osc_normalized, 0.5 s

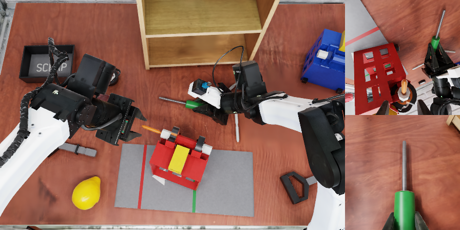R 389 -54 13, 20 75 -63, 97 -25 2, 22. L 276 96 156, 9 -56 -83, 88 -33 33, 33. Camera 22 22 855, 37 0 -93, 0 -100 0

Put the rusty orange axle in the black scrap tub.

[-0.001, -0.007, -0.006, -0.014, 0.015, -0.003, 0.03, 0.021, -0.076, -0.086, -0.014, -0.011, -0.006, 0.32]
